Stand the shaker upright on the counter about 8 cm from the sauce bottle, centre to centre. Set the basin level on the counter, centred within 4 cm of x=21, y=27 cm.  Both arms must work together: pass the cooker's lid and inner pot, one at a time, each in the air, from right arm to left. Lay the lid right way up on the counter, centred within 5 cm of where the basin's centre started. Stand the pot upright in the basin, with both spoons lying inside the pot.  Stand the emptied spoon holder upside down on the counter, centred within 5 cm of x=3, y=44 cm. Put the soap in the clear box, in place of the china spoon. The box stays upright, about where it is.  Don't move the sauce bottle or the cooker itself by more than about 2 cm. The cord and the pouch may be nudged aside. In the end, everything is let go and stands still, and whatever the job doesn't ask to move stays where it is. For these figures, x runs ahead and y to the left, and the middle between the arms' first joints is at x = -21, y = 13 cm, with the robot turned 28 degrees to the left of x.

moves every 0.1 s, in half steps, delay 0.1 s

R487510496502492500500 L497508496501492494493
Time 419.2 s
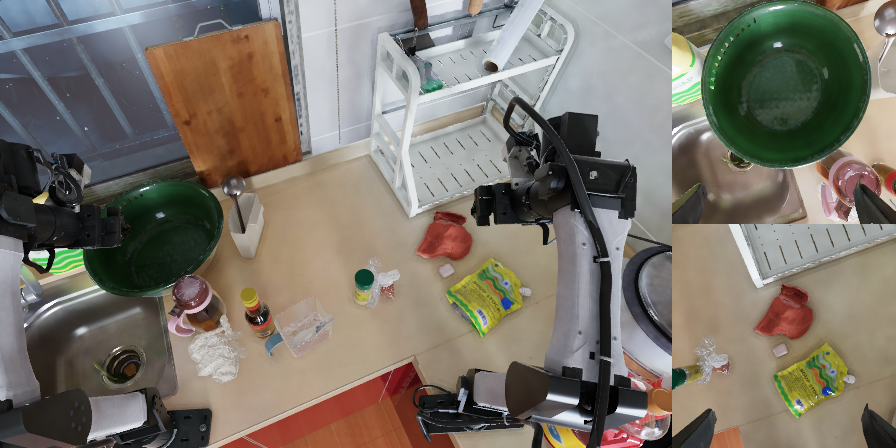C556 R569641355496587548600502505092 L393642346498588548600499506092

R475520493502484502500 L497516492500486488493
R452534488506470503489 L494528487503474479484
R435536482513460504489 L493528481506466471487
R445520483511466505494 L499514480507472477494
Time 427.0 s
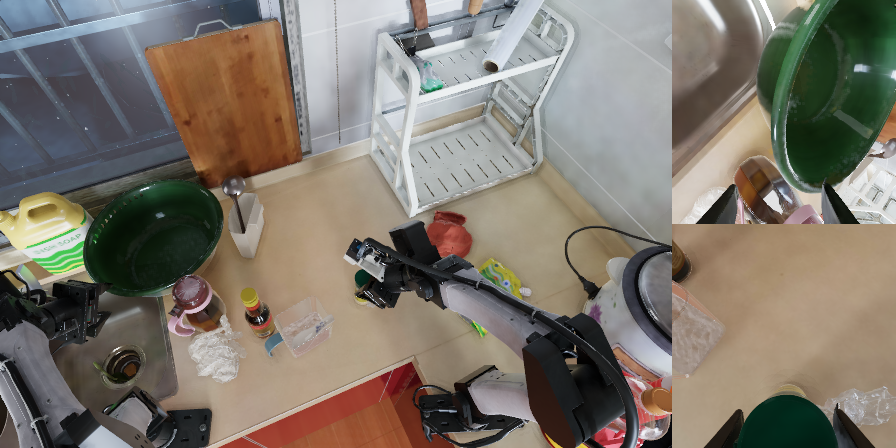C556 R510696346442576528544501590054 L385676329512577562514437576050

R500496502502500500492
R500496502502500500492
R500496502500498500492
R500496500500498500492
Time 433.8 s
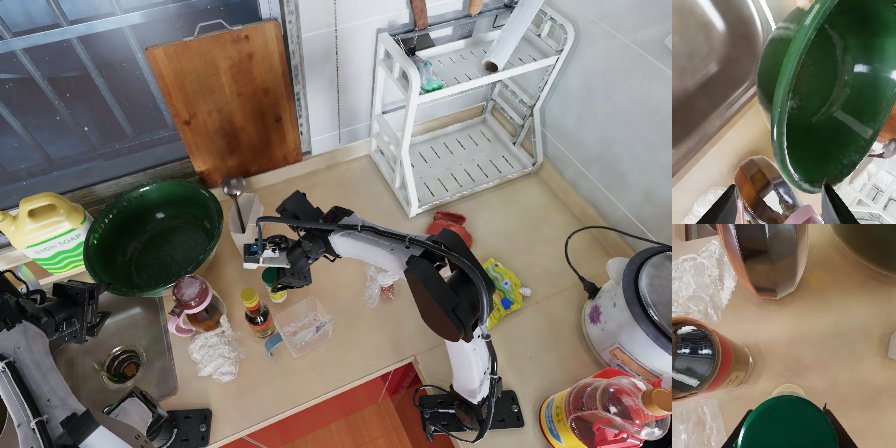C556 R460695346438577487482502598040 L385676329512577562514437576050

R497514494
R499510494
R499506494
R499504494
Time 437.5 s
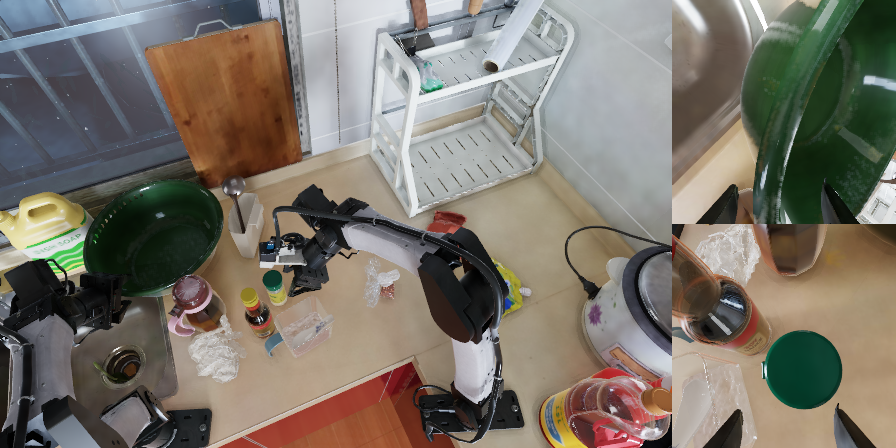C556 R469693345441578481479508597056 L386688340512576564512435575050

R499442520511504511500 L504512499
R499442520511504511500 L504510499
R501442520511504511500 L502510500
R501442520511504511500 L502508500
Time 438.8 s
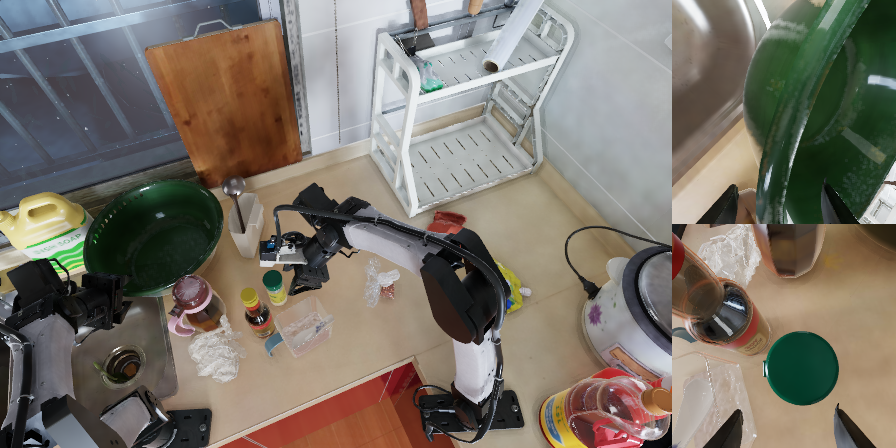C556 R470689346439577483479505598056 L387689340512577563512436576050

R498468512507502505500
R499488504
hold
hold
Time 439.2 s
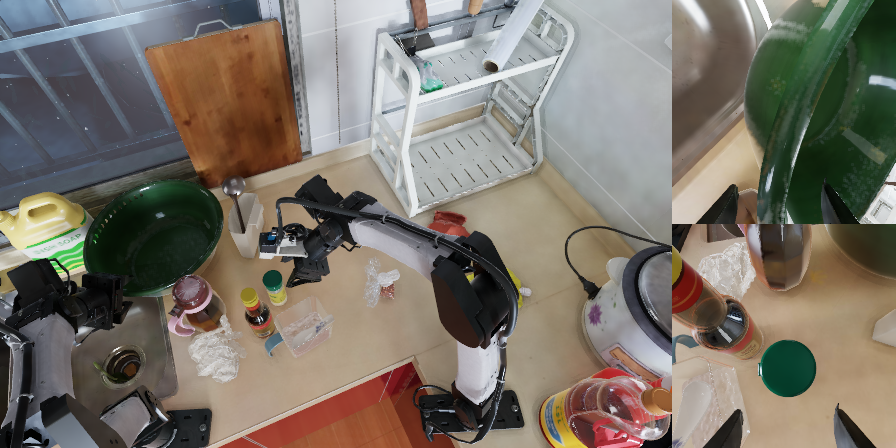C556 R469686347437576486480501598056 L387690340512577563512436576050

L500502500498502502460
L500500500500502502460
L500500500500500502470
L500498502500502500487
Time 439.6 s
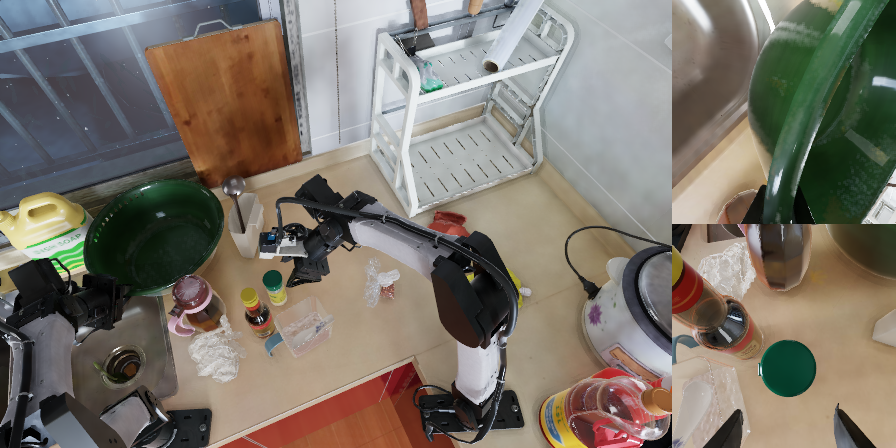C556 R469685347437576486480501598056 L387690340512577562512437577013

L502498500500502500488
L500498502500502502488
hold
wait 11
R518498500500510498500 L503476510512504500490
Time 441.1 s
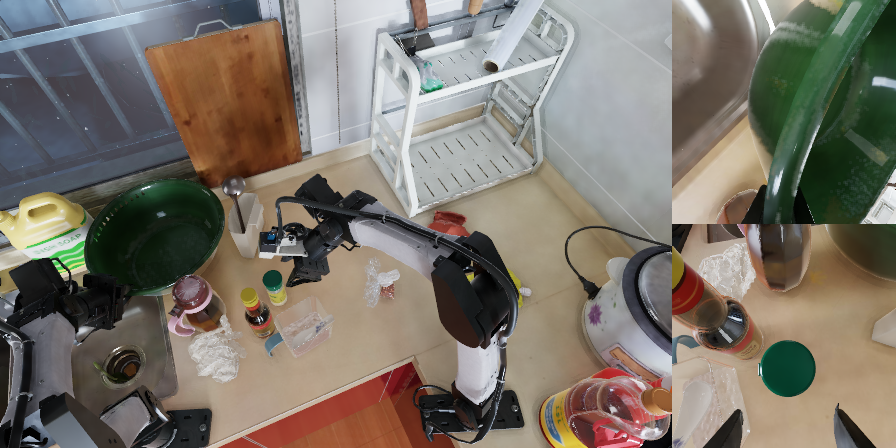C556 R469685347437576486480501598056 L387690340512577562512437576013

R536494497500518498500 L507454519524508497490
R558490492498528498500 L508426517526508497490
R567488489497534496500 L510396513528506496490
R569492489495536495500 L508374511528504498490
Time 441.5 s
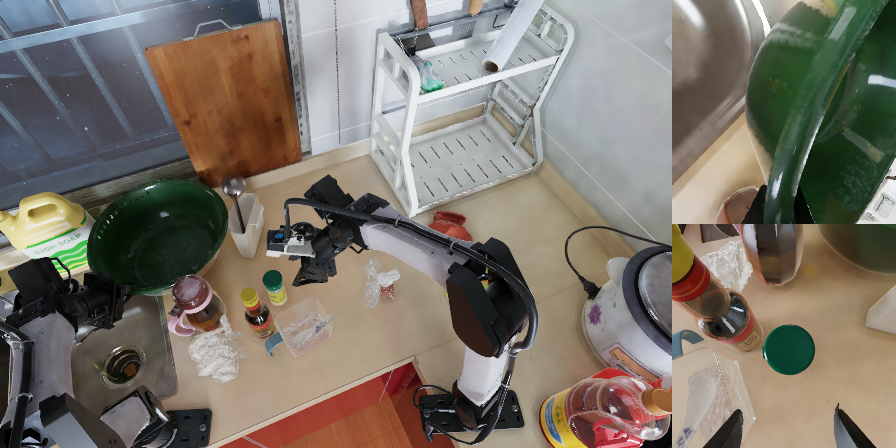C556 R476682347436576493490500599056 L388686340514576563515435575012

R567498489495538495500 L505366509528500498490
R567502491495538495500 L507366507526498497490
R569504491493538495500 L508370503522498497490
R550508495495528495500 L506398503522496495490
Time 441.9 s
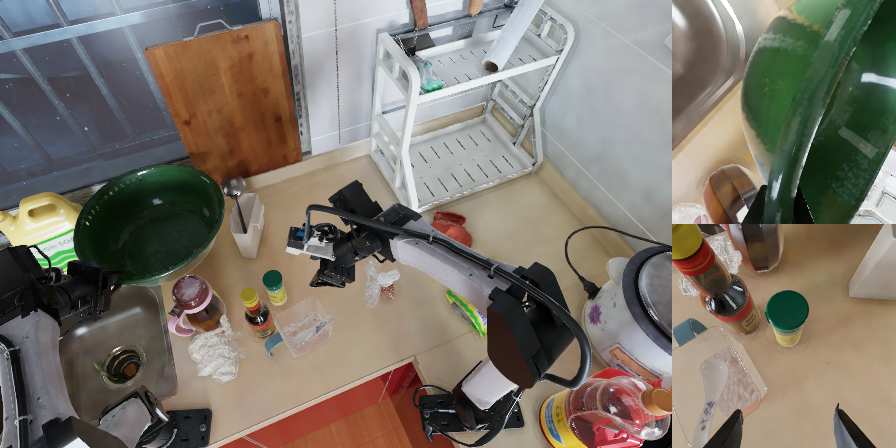C556 R485679345436577503505501600056 L389673340514574566516433572012

R550508495495528495500 L515400504520496495490
R556510493493532495500 L528396500517496494490
R567506491495536495500 L534382502517496494490
R551506491495528495500 L527402505518496496490
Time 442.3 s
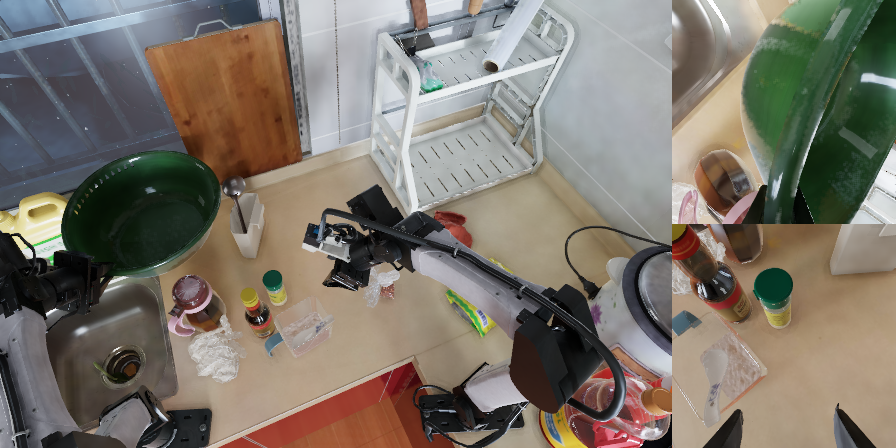C556 R493677344438578512520501598056 L390661339513573567517431571012

R551510491493528495500 L539412507515496494490
R559516488491530493500 L555420507511496492490
R571514487491536493500 L568412507509496493490
R551512491495528495500 L545426504511492492490
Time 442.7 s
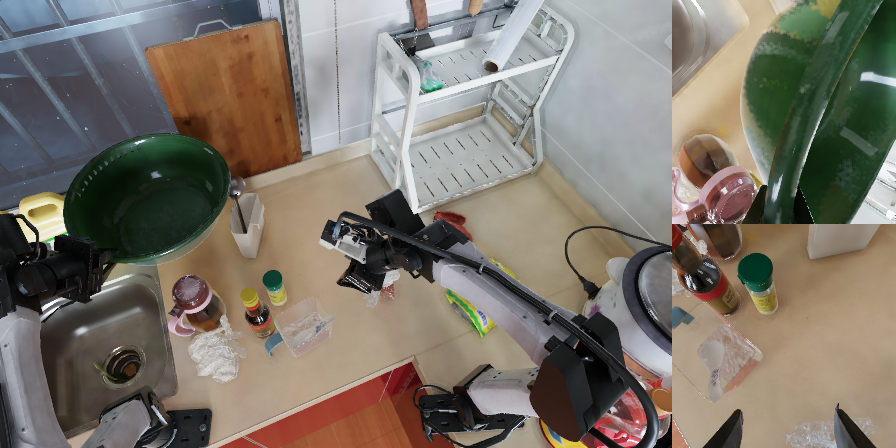C556 R502675343442578522536501593056 L400650341516572568521430568012

R549512492495528495500 L545440506509490493490
R557518490493530493500 L558452509507490493490
R569516489491536493500 L574446512507492491490
R551514491493528495500 L548452510507488491490
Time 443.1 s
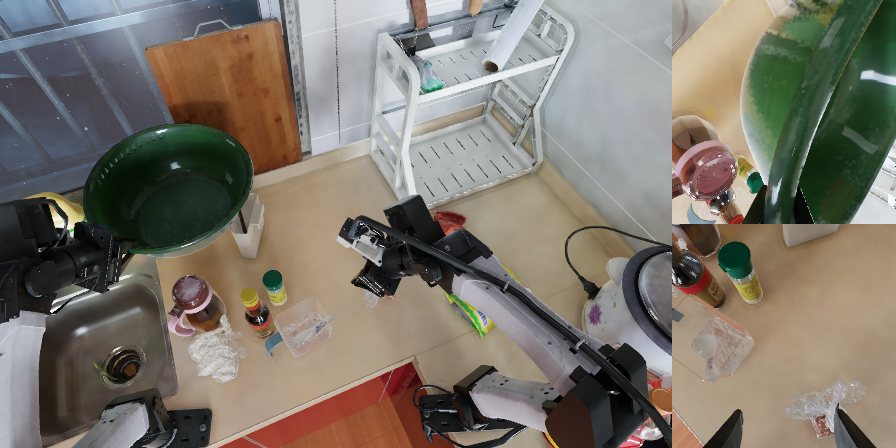C556 R510672342446579530549500587056 L411645342518572567526431567012

R551514491493528495500 L543460517507484491490
R557518490493530495500 L549470520503486492490
R567516489493536495500 L566470526503488492490
R549516492495528495500 L543466523507486491490
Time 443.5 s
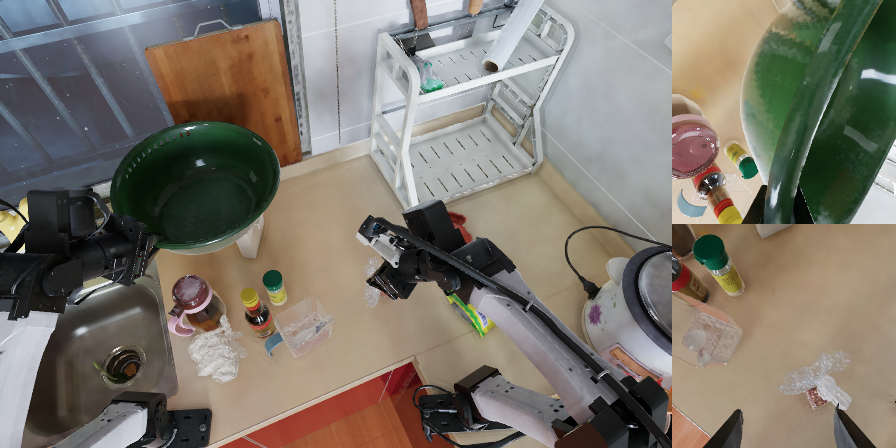C556 R517671341450579536559500581056 L421645343520574564528433569012

R550516493493528495500 L543464523509484491490
R556518493491530493500 L550462526509486491490
R565514491493534495500 L568462529509490489490
R550514493495526495500 L546466526509488489490
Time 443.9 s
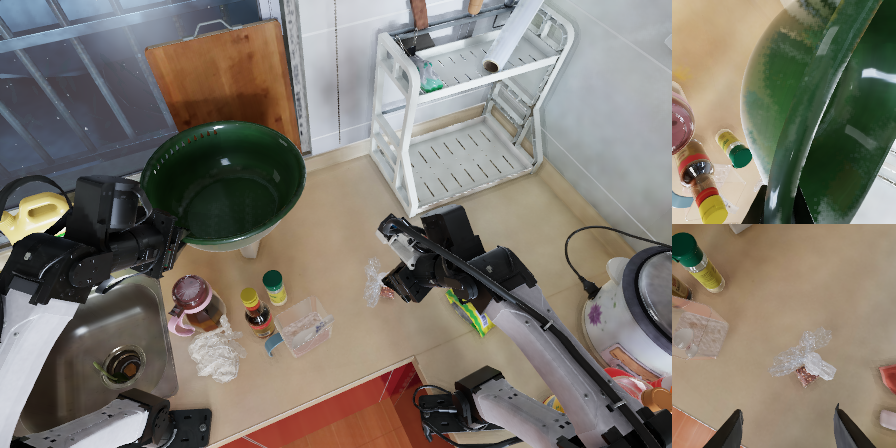C556 R526669340458580543572500570056 L434644346521576562531435569012

R550514493496528497500 L544466525509486489490
R555518491493530495500 L552464527509486489490
R563514490493534495500 L571464531507490489490
R548516494493526495500 L548468528507488489490
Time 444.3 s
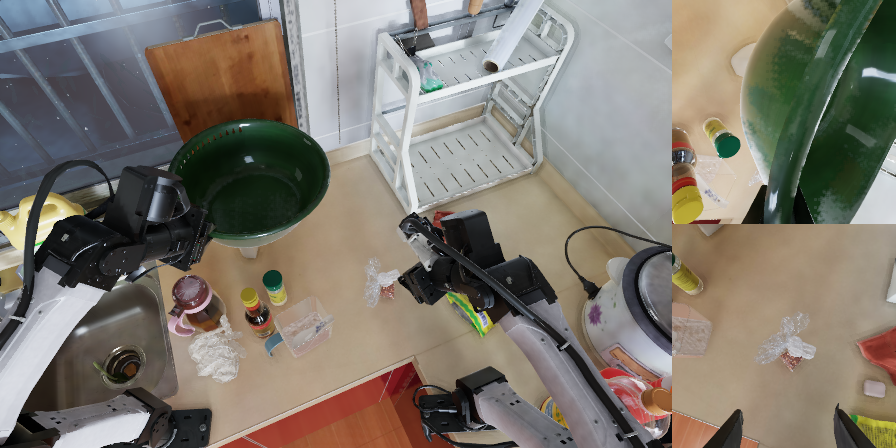C556 R535667338464580549581500559056 L445645349522577560533436570012

R548514496496526497500 L548466528507488489490
R554512493496530497500 L554462529509488489490
R561506490496534497500 L571462531507492489490
R546510494496526497500 L548470524504490487490
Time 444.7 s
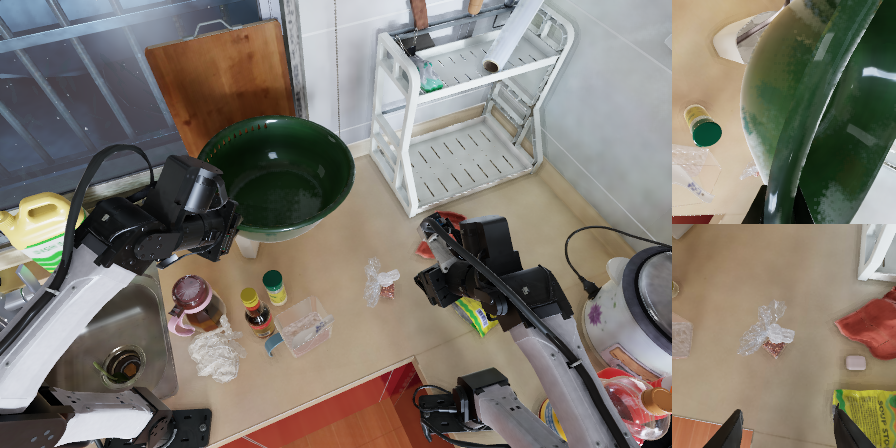C556 R541666337471580553587499549056 L455644352523577559535437569012

R546506498496526497506 L546478524505490489490
R552502497498528498506 L552478525505490489490
R562496494500534498500 L570480529505492489490
R544494496500524498500 L550482524505490489490
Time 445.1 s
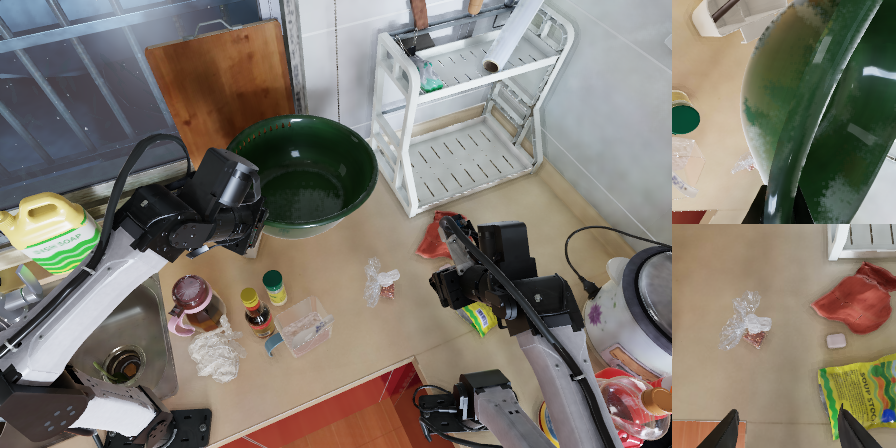C556 R551666335481581556595499533061 L467646355525579557537438569012

R544492498500524498500 L544496525505490489490
R550490497500526498500 L542504529506488487490
R560490494500532498500 L553516533504490487490
R542492497502522498500 L535512524503490490490
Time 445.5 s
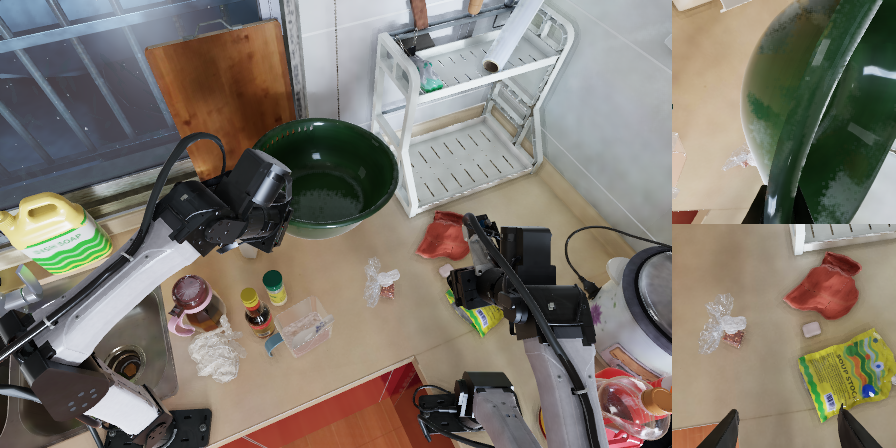C556 R558664334489581558598499520061 L475650358526579556538439569012

R540492497502520498500 L523528519501488492490
R548494496500524498500 L519540520503488490490
R558490494500528498500 L518562518501488492490
R540494497499518496500 L508554511497488496490
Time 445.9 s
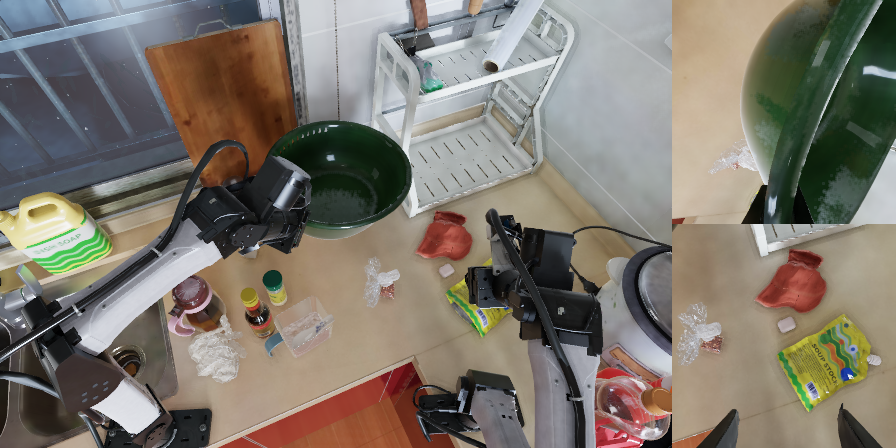C556 R567662333501580560600498501061 L482658360528578556537437568012

R542492497500518498500 L503558510497488496490
R552492493500524498500 L502560512501488494490
R556490495500526498500 L500562512501488494490
R560490494500528500500 L493570507499488496490
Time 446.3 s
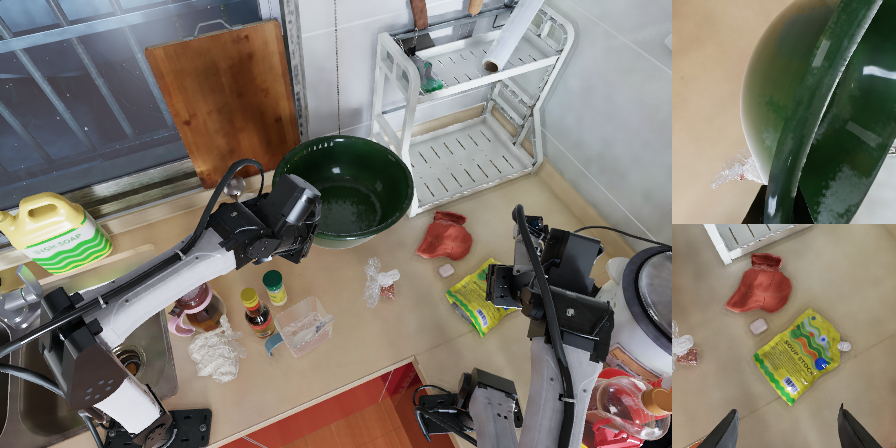C556 R575660331511579560599497487061 L484668361528579555537438569012

R570490493500532502500 L495572509501488496490
R552494497498524502500 L493552507499488496490
R552494497500524502500 L491554505500488498490
R564490496500528502500 L491552507501488494490
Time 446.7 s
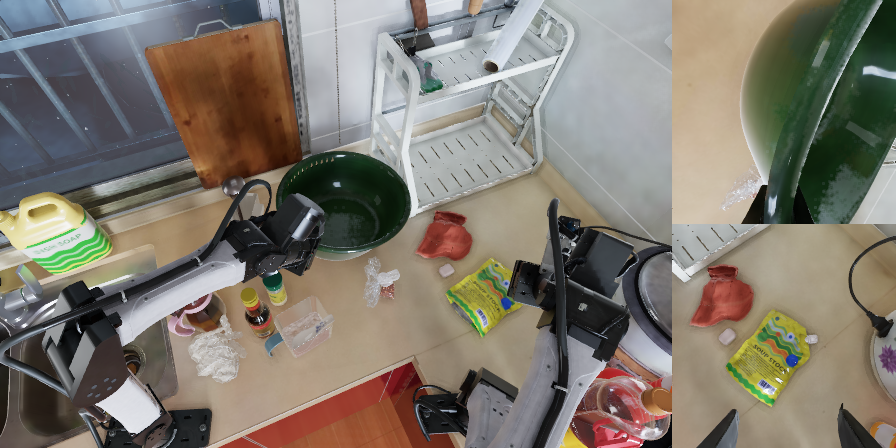C556 R585658329523579557595496468061 L484680361527579555538439570012

R554492499502524502500 L491540507501488494490
R559490500502526500500 L488536504499488496490
R568486497504532499500 L491530507499490496490
R560488498502528500500 L489526506500490498490
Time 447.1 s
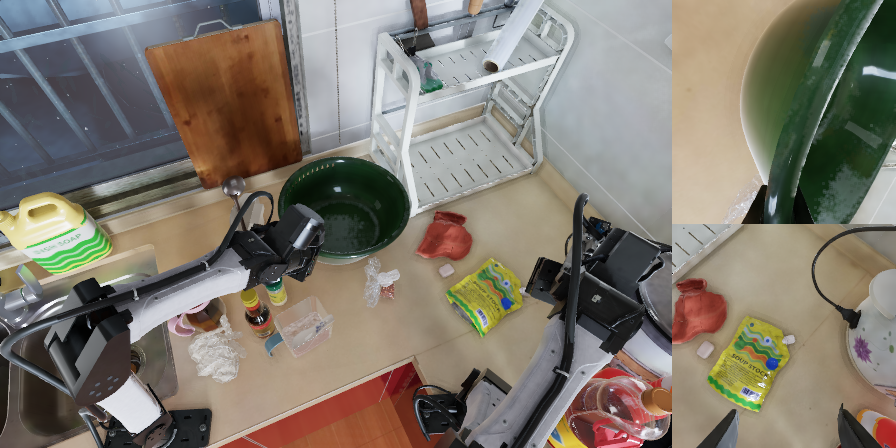C556 R596655327533578553587496451061 L485686362529577556536437569012

R566490495502532502500 L488528502498490498490
R576488492502538500500 L486530502496490501490
R566490493502534500500 L486528500496490501490
R569490491500538500500 L486528500496490501490
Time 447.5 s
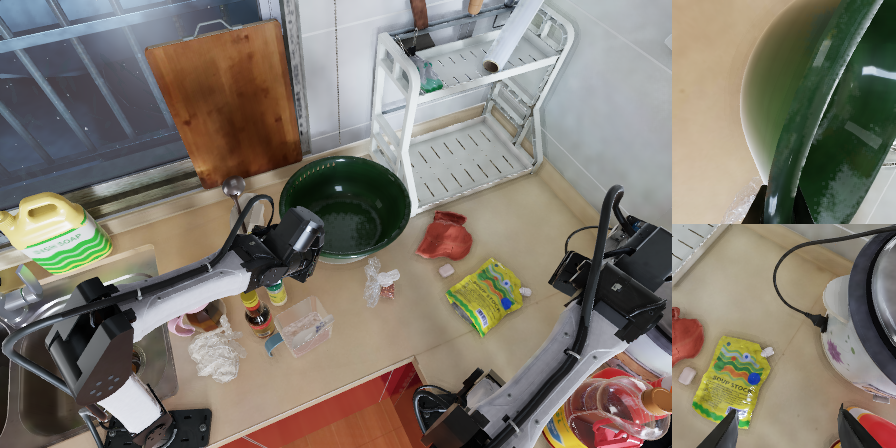C556 R606653327541578548578498438061 L485687362529577557535436568012

R579490488500542500500 L484526500496490501490
R569488489502536498500 L484524498494490501490
R573492484502540498500 L484524498494490501538
R581488483502544498500 L484524498494490501538
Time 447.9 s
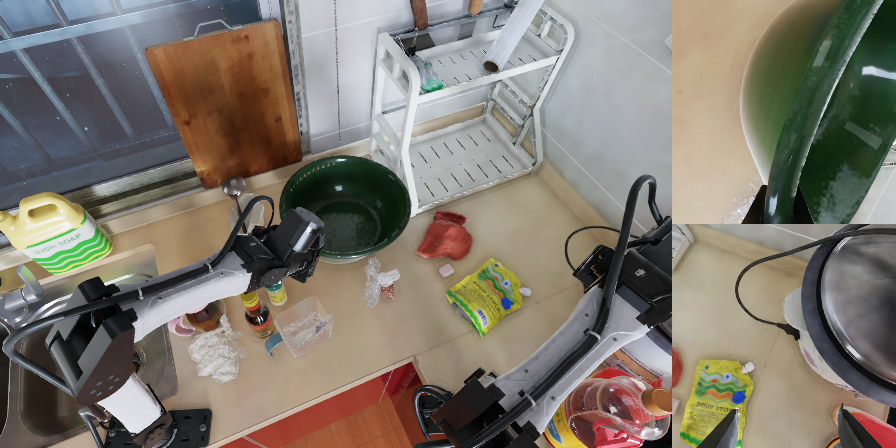C556 R615651326548578542567498426061 L485687362529576558535435568018

R569490487502538498500 L484524498494490501526
R573492484500540500500 L486522500494490501500
R581488483502544500500 L486522498494490501500
R571490485502538498500 L488518500496492501500
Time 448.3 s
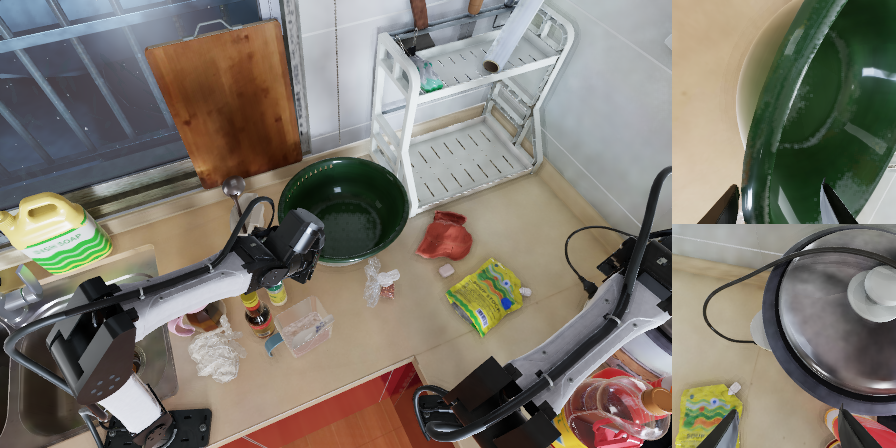C556 R626648324556577532550499414061 L485688362528577557535436568049

R568494483500538498500 L488514500496492499500
R566490483500538498500 L490512499496494499500
R571488485502540498500 L490512499496494499500
R551498485500530500500 L490510499496494499500
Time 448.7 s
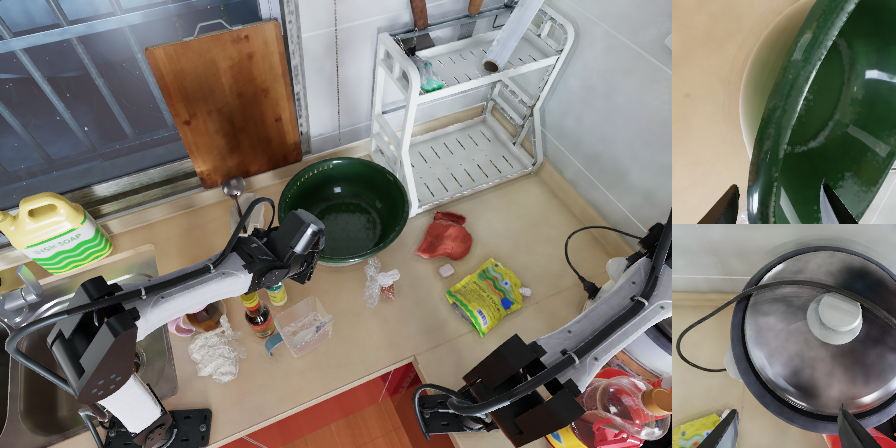C556 R636646322561576523535500406061 L484689362528577557535436569049

R545500486500526498500 L490510499496494499500
R541498487500524498500 L492510499496494499500
R541500489500522498500 L490510499496494499500
R537502489498520500500 L490510499496494499500
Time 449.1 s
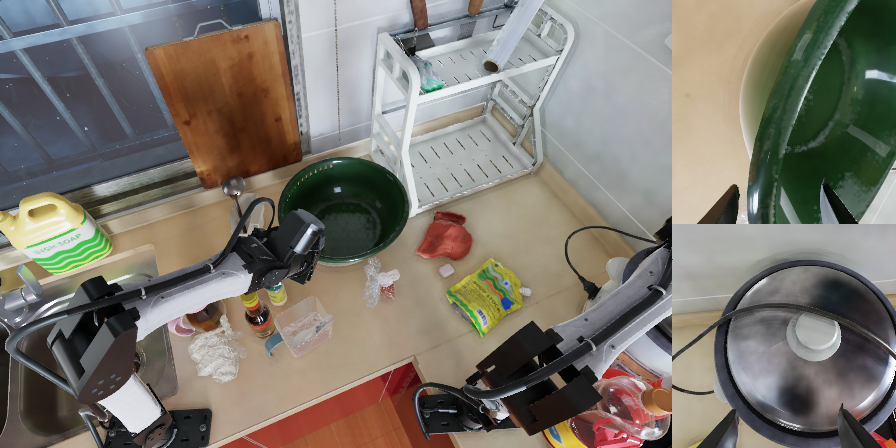C556 R640645321563576518527500404061 L484689362528577557535436569049

R533502490498518500500 L490510499496494499500
R531504490498518500500 L490510499496494499500
R529506490498518500500 L490510499496494499500
R529508490496516501500 L492508499498494498500
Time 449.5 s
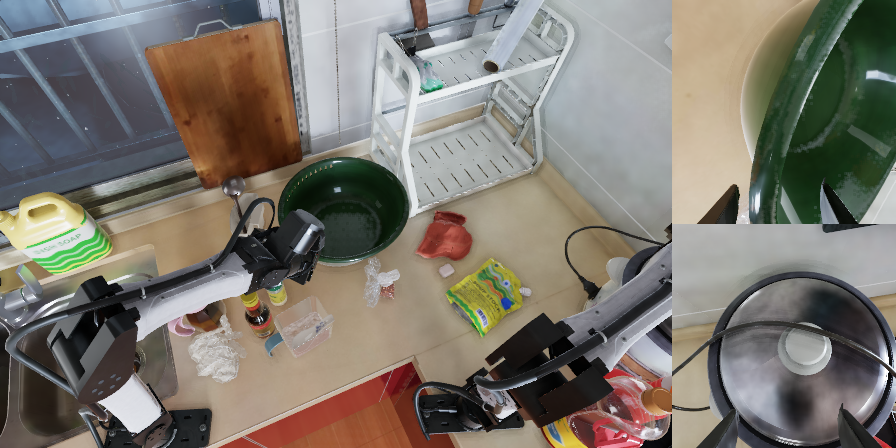C556 R644643321564575514520501402061 L484689362528577557534437569049

R525508489496514501500 L496506501
R519510489496512501500
R513510492496510503500
R511510492496508503500
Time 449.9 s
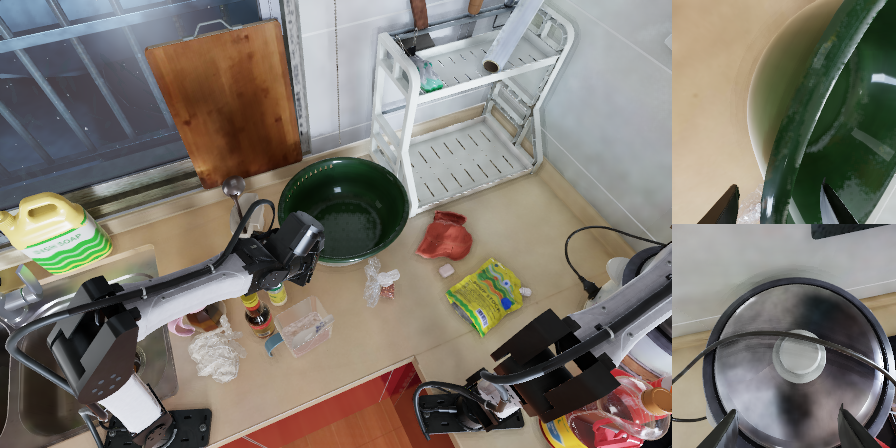C556 R646643320565575511516501401061 L484690361527578557533437570049

R511510494496506501500
R511512494496506501500
R511512494496506501500
R509512495496504503500
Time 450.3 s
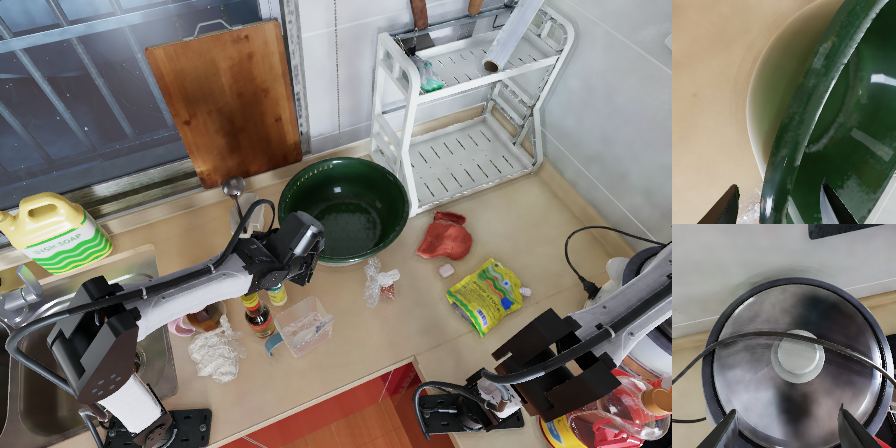C556 R646643320565575511515501401061 L484690361527578557533437570049

R509512495
R510512497
R510512497
R510512497
R510512497
R510512497
R520522495 L497484490
R528530496 L492468483
R542544495 L489452479
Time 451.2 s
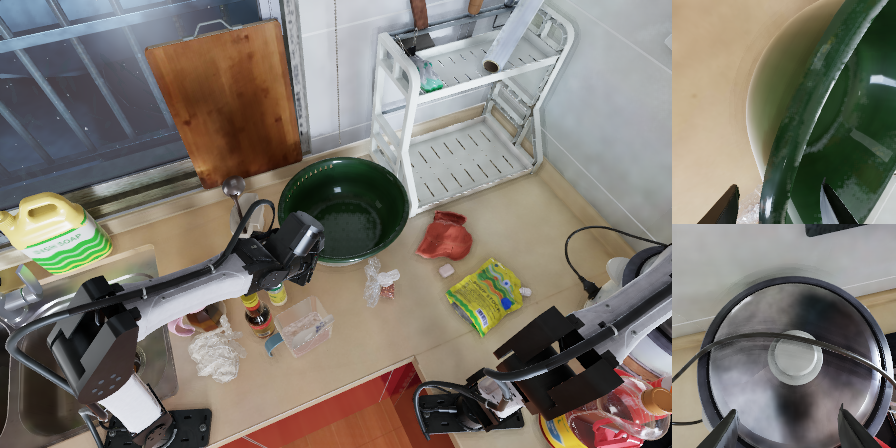C556 R648644320565575510514501401061 L483690361526578557533438571049

R546562496 L491430479
R538570497495498507500 L498404484507500493500
R525564503495496509500 L505394491509502491500
R513546504497494506500 L512400500511502489500
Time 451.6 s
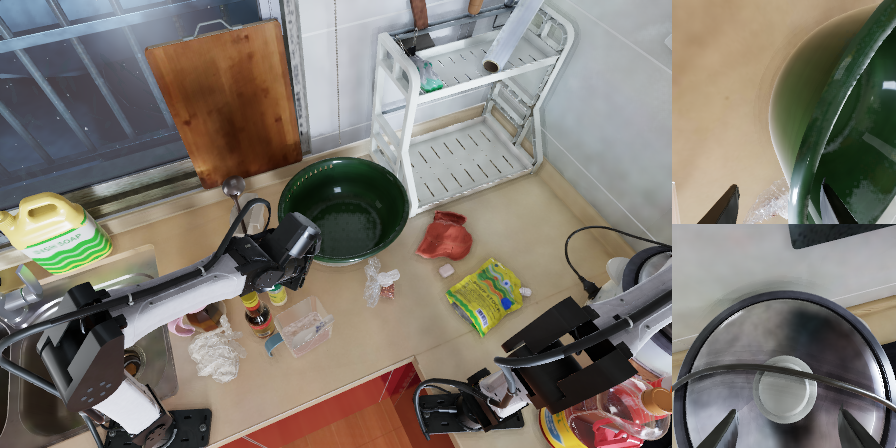C556 R656650318566574507510500401061 L479686357522582553535442574049

R509536505499494504500 L512408502511502489500
R507534505499494504500 L510418501509502491500
R505534505499496506500 L510420501509502491500
R505534505499496506500 L512422500509502491500
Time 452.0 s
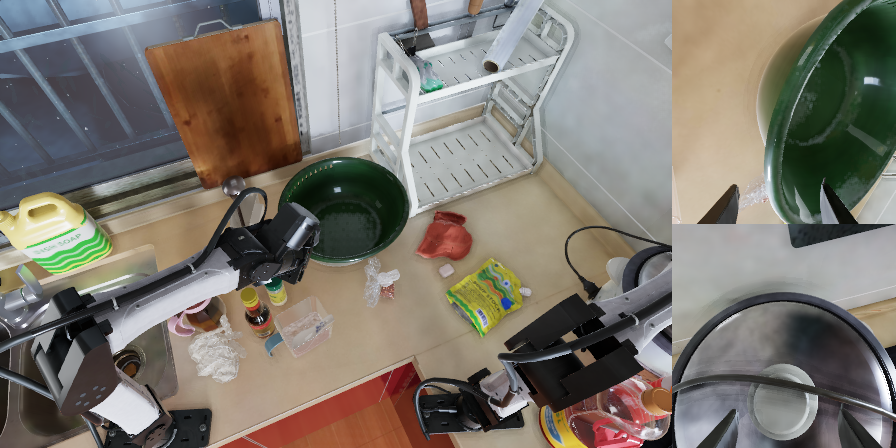C556 R657651318567574507511500401061 L480681357523581554535442573049

R505534505499496506500 L510424501509502491500
R503532506499496506500 L510432501509502491500
R505534507499496506500 L508440501509502491500
R507538507499496506500 L508448499509502491500
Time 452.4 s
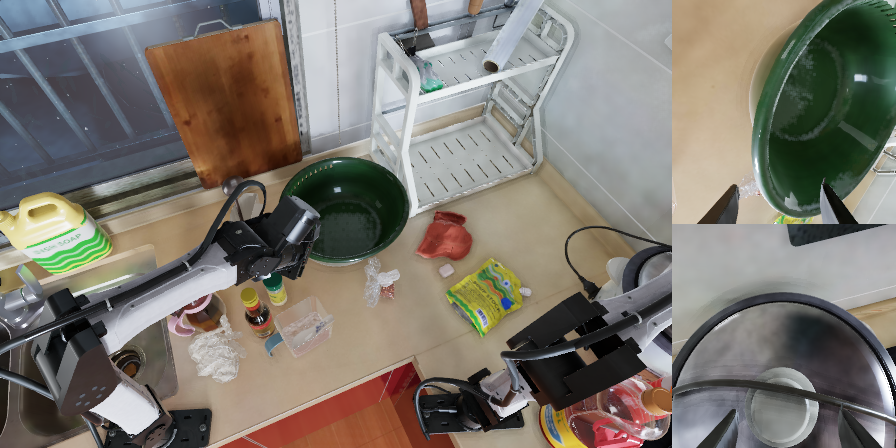C556 R658652318567574507510500401061 L480677358523581554535441573049

R509542507499496506500 L508450499509502491500
R505540505497494506500 L506450499509502491500
R503534504497494506500 L506450497509502491500
R499528504499494506500 L506450497507502491500
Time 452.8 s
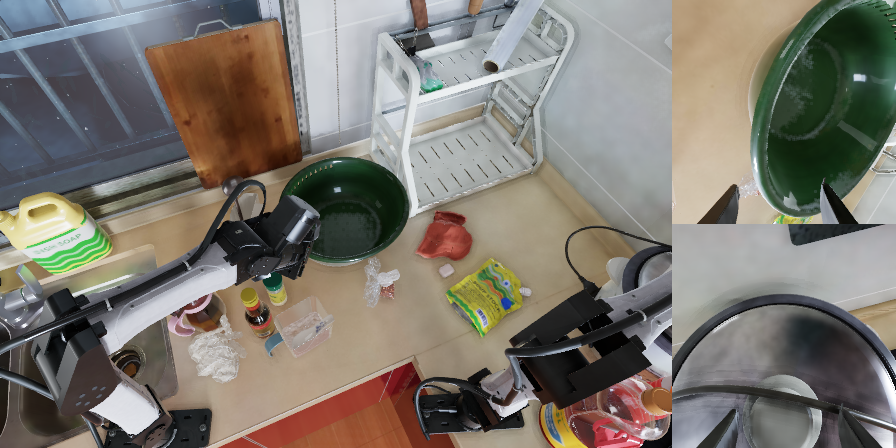C556 R660654319567574507511500401061 L480676358523581554535441573049

R499528504499496506500 L506450497507502491500
R499528506499496506500 L508452499507502491500
R499528506499496506500 L508450499507502491500
R499528506499496506500 L508450499507502491500
R499526506499496506500 L508450499509502491500
R499526506499496504500 L508452499507502491500
R499526506499496504500 L506452497507502491500
R497526506499496506500 L508452497507502491500
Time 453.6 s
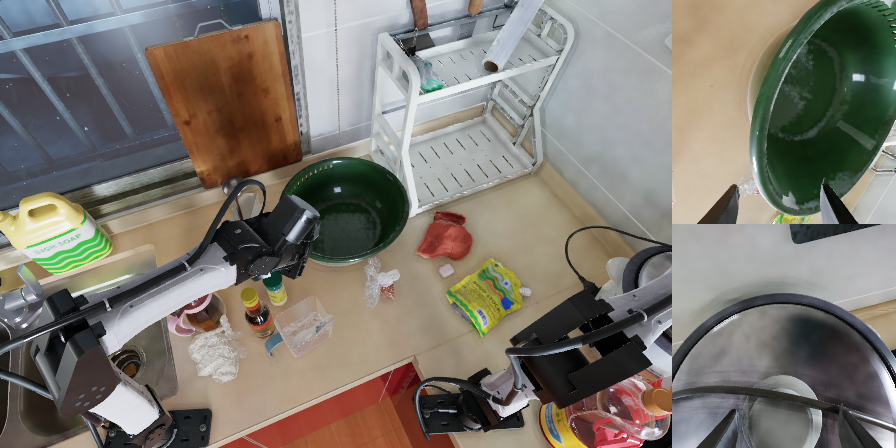C556 R660654319567574507511500401061 L480676358523581554534441573049

R497526504499496506500 L508452497507502491500
R497526506499496506500 L508452499507502491500
R497526506499496506500 L508452499507502491500
R500500500500500500500 L500500500500500500500
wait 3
L502492500
L502482500504500497500
L504476499503500496500
L504476499
L504476499
L504476499
L504476499
L504476499
L504476499
L504476499
L504476499
L504476499
L506476499503502496500
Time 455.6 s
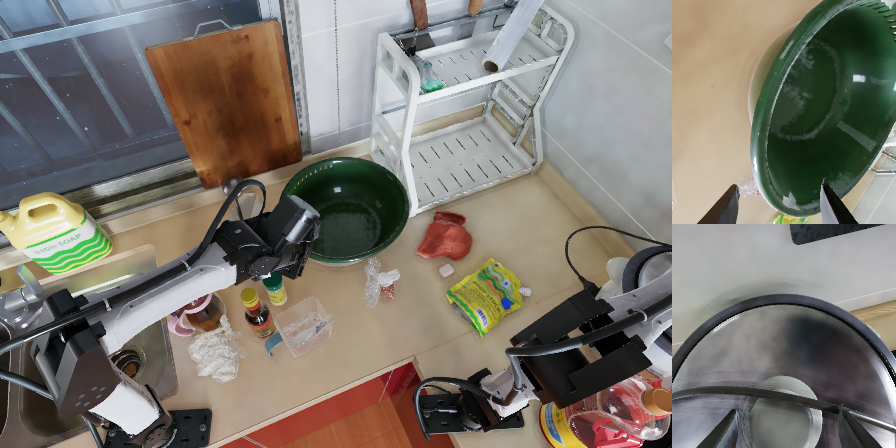C556 R660654319567574507511500401061 L480676358523581554534441573049

L506480499503502496500
L504484497
L502486498
L504486497
L502486498
L502486498
L504486497
L504486497
L504486497
L504486497
L502486498
L502488498
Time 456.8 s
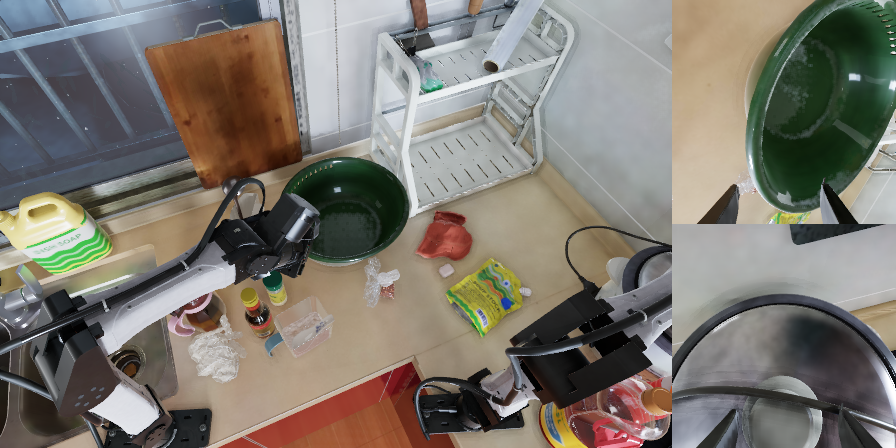C556 R660654319567574507511500401061 L480674358524580555534440573049

L502492498
L502496500
hold
L502498500
L502498498
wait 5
R494504503500498502500
R488508504499496504500
R484512504499496504500
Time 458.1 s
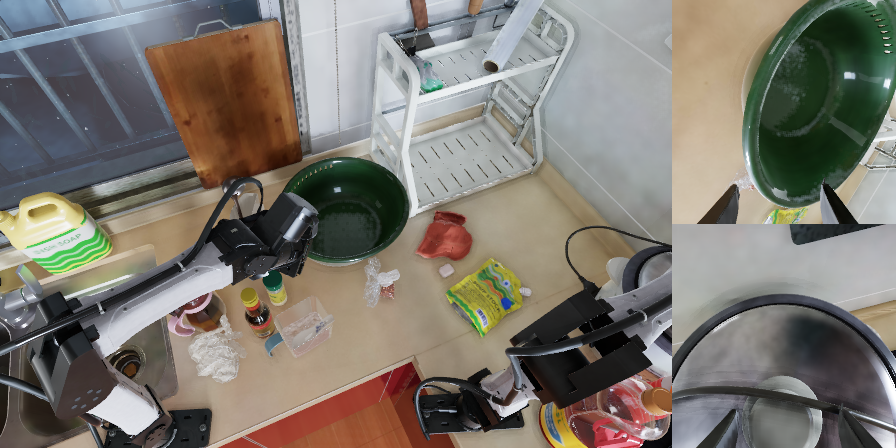C556 R660654319567574507511500401061 L480673358524579556533439572049

R489516506499496504500
R495520507499496504500
R499522506499496504500
R499522506499496504500
R499522506499496504500
R497522506499496504500
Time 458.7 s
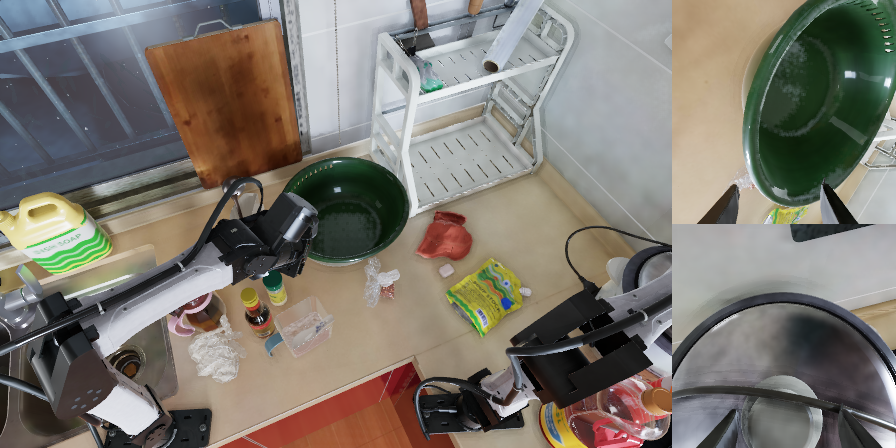C556 R660655319566574507511500401061 L481673358525579555533439572049

R497522506499496504500
R497518504
R497518504
R497518504
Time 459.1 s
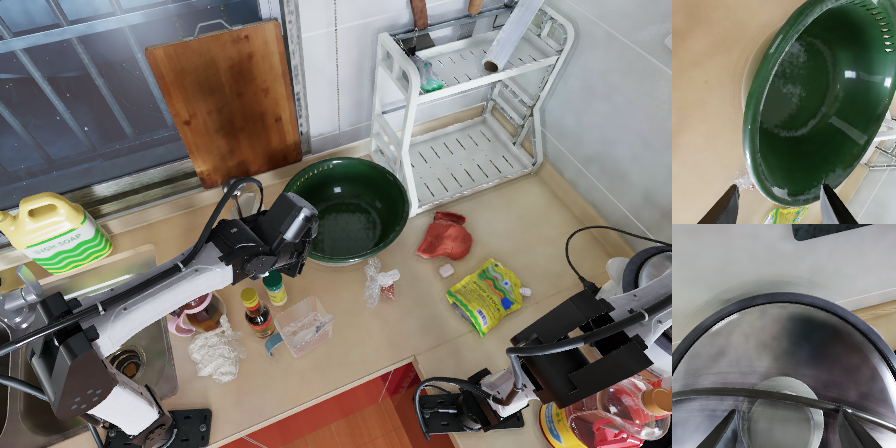C556 R660655319567574507511500401061 L481673358525579555534439572049

R497518504
R497518504
R497518504
R494514503
R496512503
R496510503
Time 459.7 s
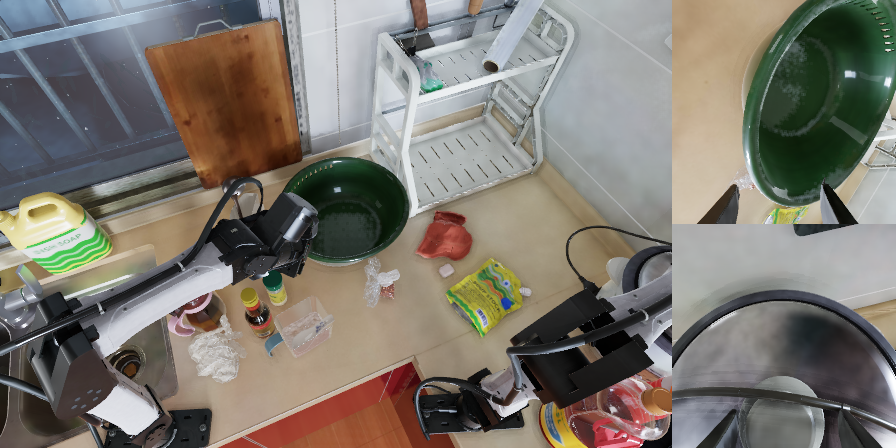C556 R660656319566575507512499401061 L481673358525579555534439572049

R496508503
R496508503
R496508503
R497508504
R497508504
R496508503
R498508502
R498508502
R496506503
R497506504500498502460
R497506504500498502460
R498504500500500502460
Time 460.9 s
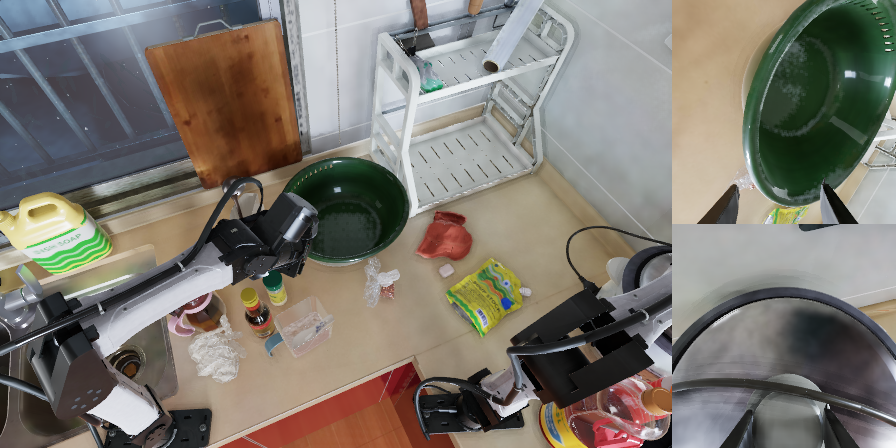C556 R660657319566575508513500401042 L481673358525579555534439572049

R498504500500500502460
R498504500500500502460
R498504500
R498504500
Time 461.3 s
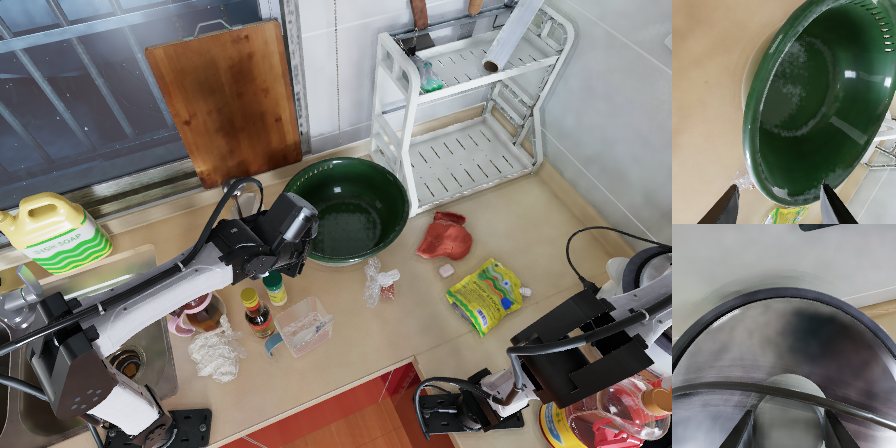C556 R660657319566575508513500401042 L481673358525579555534439572049

R498504500
R498504500
R498504500
hold
R500504500
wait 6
R490494501 L501492492507504495500
R482482504 L504482483513508490500
R461482507 L502470467522514485496
R442480516 L500468458526518482500
R422480520 L498470452528522482494
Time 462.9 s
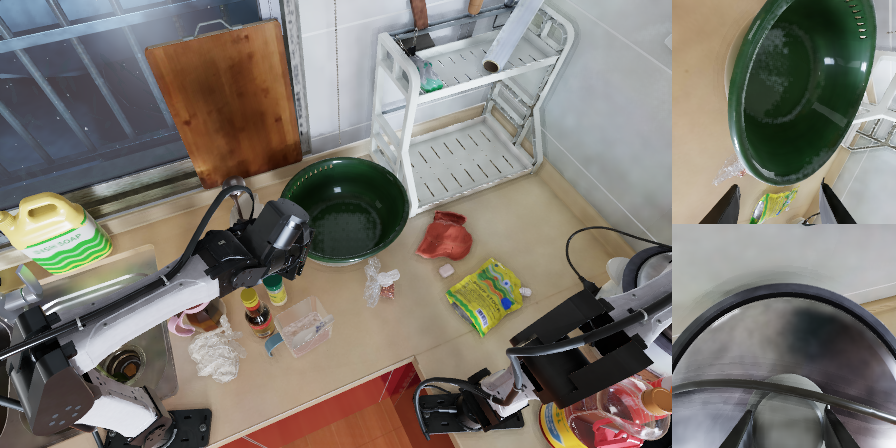C556 R658657320565576508512500401042 L482667355535570562530429563047

R416478521 L496474452530522482500
R414476521 L498482456526522484500
R416474521501502494490 L499490458522520487500
R426472518503502492490 L500498466517518492500
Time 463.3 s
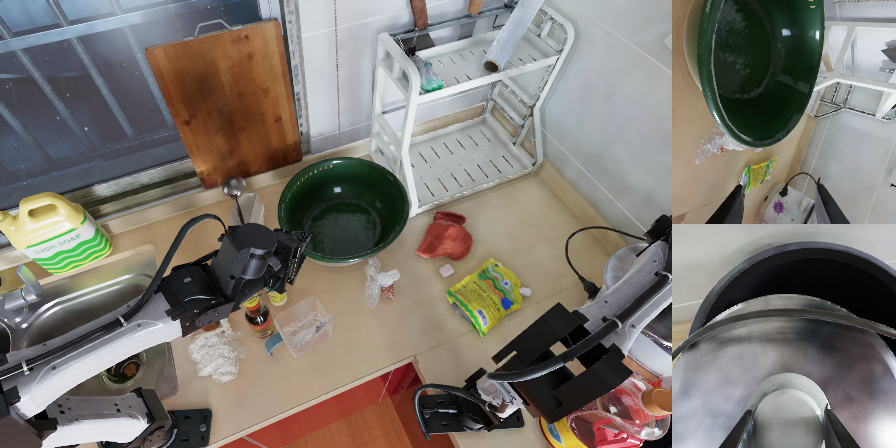C556 R642657326562578509516499401042 L482657347553548570523413543042

R427468516505498491490 L500500466517518492500
R425462514505492491490 L502496466521518489500
R429460513507490493490 L504498465519518491500
R429454513509478493490 L503496461521518489500
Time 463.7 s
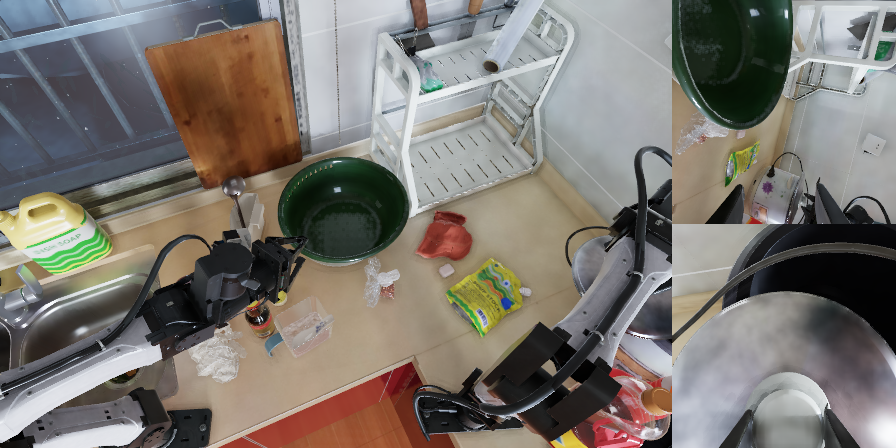C556 R631657330559580511521498402042 L482653343561535571517407531042

R427450516511470492490 L503494459524520487500
R445450511511474492490 L502504467517516492500
R449448513513466492490 L502504466519518491500
R449448515513460494490 L503498461523520489500
